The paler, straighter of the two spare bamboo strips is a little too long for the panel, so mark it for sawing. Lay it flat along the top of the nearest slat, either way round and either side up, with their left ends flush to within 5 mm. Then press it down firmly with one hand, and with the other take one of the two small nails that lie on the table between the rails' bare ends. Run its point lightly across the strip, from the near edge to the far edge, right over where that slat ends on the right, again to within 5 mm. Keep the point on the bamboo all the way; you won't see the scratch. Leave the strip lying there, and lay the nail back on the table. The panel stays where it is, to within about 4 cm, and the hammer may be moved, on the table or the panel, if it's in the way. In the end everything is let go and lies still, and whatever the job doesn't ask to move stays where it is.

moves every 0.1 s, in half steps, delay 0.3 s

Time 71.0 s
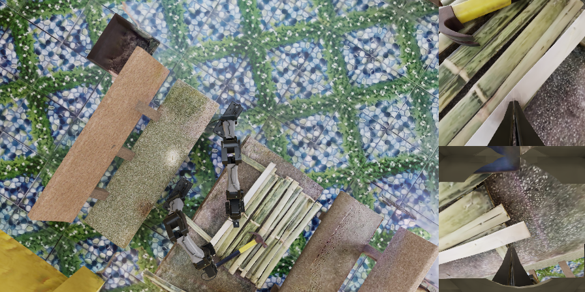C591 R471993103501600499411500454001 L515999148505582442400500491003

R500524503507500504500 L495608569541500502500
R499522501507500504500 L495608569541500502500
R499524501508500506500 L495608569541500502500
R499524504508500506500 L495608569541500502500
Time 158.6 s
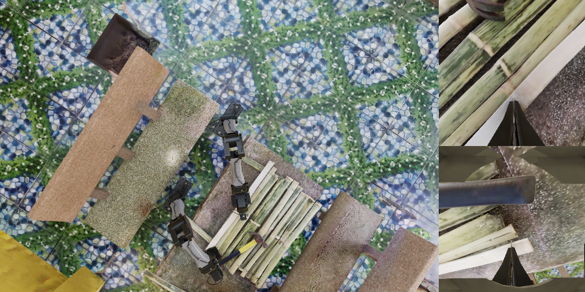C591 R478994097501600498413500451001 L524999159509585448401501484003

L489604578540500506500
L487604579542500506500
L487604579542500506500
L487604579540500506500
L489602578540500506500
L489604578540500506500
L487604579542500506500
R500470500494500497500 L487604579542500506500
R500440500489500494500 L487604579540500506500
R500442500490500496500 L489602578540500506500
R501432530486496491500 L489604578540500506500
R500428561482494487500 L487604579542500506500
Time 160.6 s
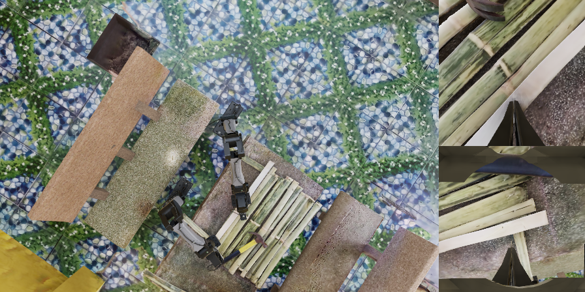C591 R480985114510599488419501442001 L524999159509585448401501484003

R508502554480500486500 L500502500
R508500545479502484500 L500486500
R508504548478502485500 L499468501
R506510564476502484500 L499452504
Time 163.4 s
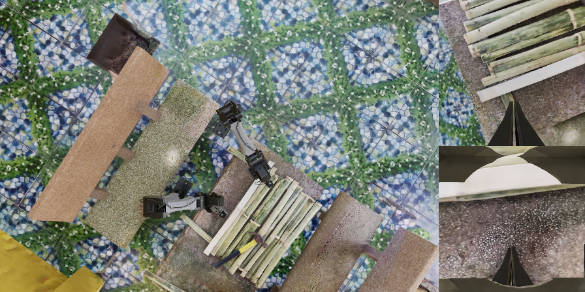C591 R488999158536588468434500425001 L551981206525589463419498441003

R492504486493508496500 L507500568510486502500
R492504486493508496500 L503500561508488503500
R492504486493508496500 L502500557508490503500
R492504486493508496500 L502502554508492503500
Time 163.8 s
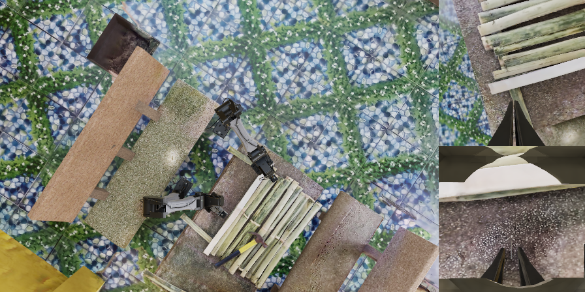C591 R488999157536588468434500425023 L555980213526590466423498436003

R493502487493506496500 L498502552508492503500
R492502491496504499500 L495502549508492503500
R492502497 L494500548508492503500
R492502497 L492500544507494502500
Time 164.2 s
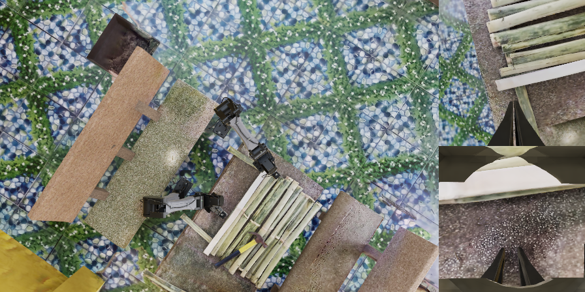C591 R488999157537586466432500426023 L557980216528591468426499433003

R492502497 L491502539507496502500
R492502497 L490502535506496503500
R493502498 L491502534506496503500
R492502500 L491502534506496503500
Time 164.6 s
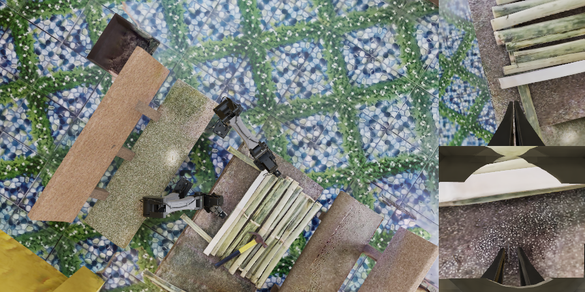C591 R488999156537586465432500427023 L558980218528591470427499431003

R493502498 L490502532506496503500
R493502498 L488502531506496503500
R493502498 L488502531506496503500
R493502498 L490502532506496503500
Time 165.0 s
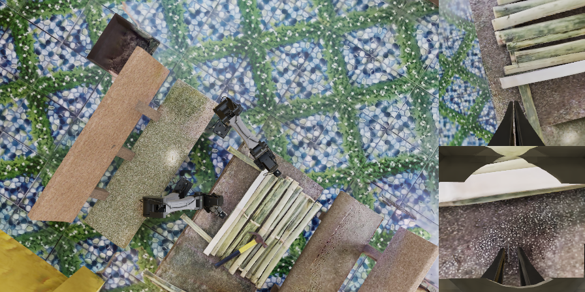C591 R488999156538586464432500427023 L558980219528591470427500431003

R493502498 L488502531506496503500
R494502500 L488502531506496503500
R494502500 L490502532506496503500
R494502500 L488502531506496503500
R494502500 L488502531507496502500
R494502500 L488502531507496502500
R494502500 L488502531506496503500
R494502500 L488502531506496503500
R494502500 L488502531506496503500
R494502500 L488502531506496503500
R494502500 L488502531506496503500
R494502500 L488502531506496503500
R496502501 L490502527506496503500
R496502501 L493502518
R496502501 L497502511
R497502500 L498502507
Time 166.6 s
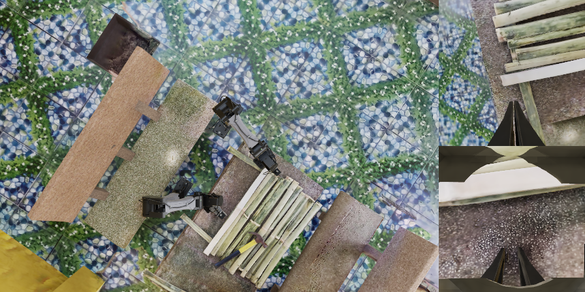C591 R488999156538585464431500427023 L557980221528592471428500431003

R497502500 L500502506
R497502500 L500502506
R496482501 L501502504
R496460501 L501502504
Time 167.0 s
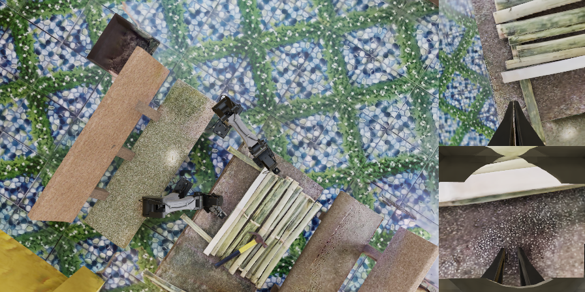C591 R488999156538585464431500427023 L556980222527592472428500431003

R500428500 L501502504
R511400500 L501502504
R517382500 L501500504
R507384502 L501500504
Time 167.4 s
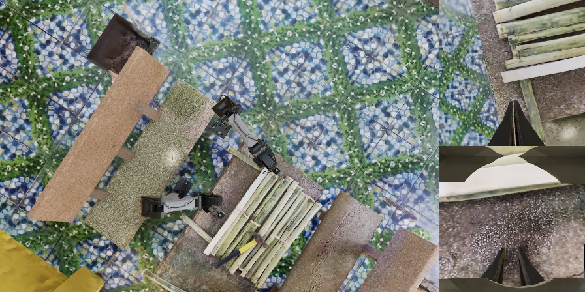C591 R485999156535586464431498427023 L556980222527592472428500431003

R497422500 L501500504
R492456500 L503500503
R492482500 L503500503
R500484500 L503498503
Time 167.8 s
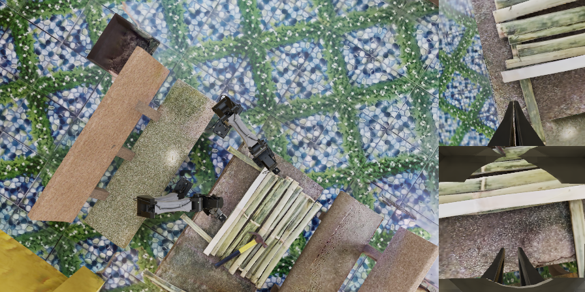C591 R488989156538585464431500427023 L556980222527592472428500431003

R508480500 L503500503
R514478500502500493500 L503498503
R514478500502500493500 L503498503
R516478502500500492500 L503498503
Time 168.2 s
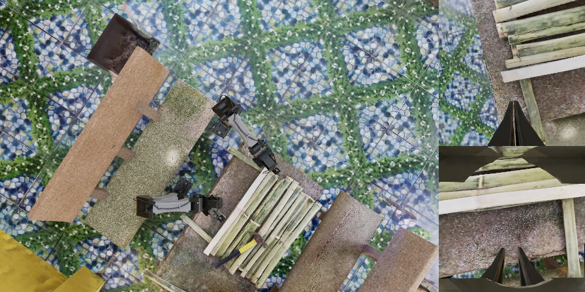C591 R485988156534587464431497427023 L556980222527592472428500431003

R516478502500500492500 L503498503
R516476502500500492500 L503498503
R516478499502500493500 L503498503
R516478499500500492500
R514478500500500492500
R516478502500500492500
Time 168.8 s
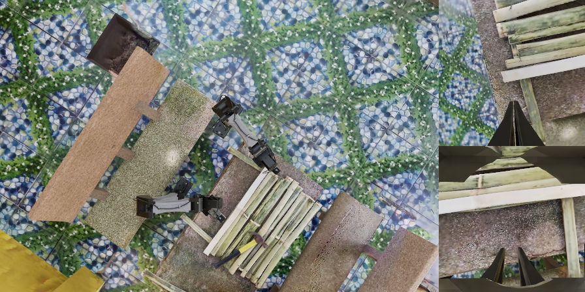C591 R485988156534587464431497428023 L556980222527592472428500431003

R516478502500500492500
R514478500500500494500
R516478499500500494500
R516478499500500494500
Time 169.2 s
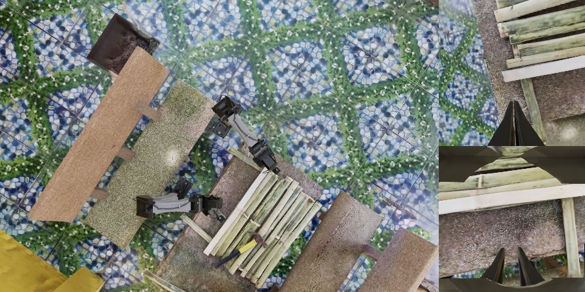C591 R485988156534587464431497428023 L556980223527592473428501430003

R517478500500500492500
R517478500499498493500
R517478500500498492500
R517478500500500492500
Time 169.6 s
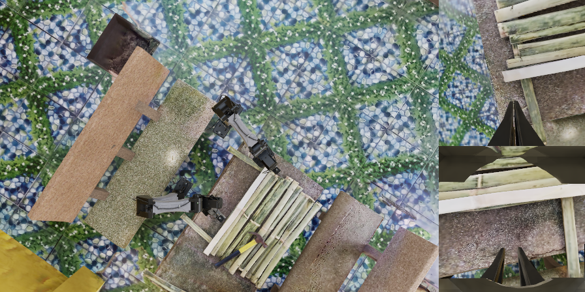C591 R485988156534587464431497428023 L556980223527592473428501430003

R517478500499498493500
R517478500499498493500
R517478500500500492500
R517478500499500493500
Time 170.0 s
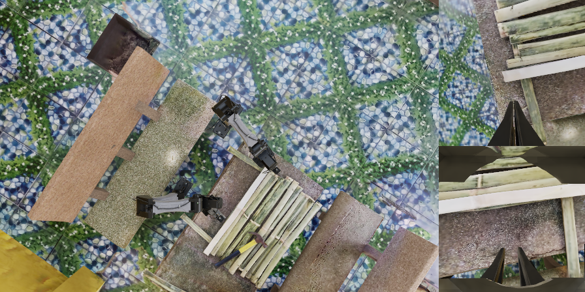C591 R485988156534587464431497428023 L556980223527592473428501430003

R517478500499500493500
R516478499499500493500
R516478499499500493500
R516478499499500493500
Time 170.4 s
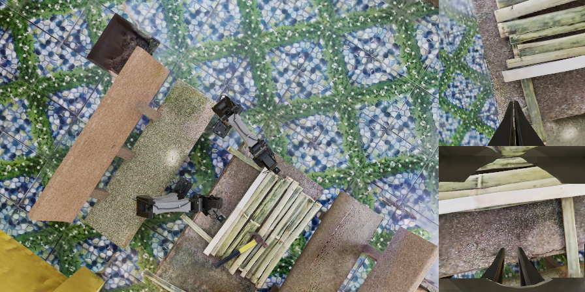C591 R485988156534587464431497428023 L556980223527592473428501430003

R516478499499498493500
R517478500499498493500
R517478500499500493500
R517478500499500493500
R516478499499500493500
done
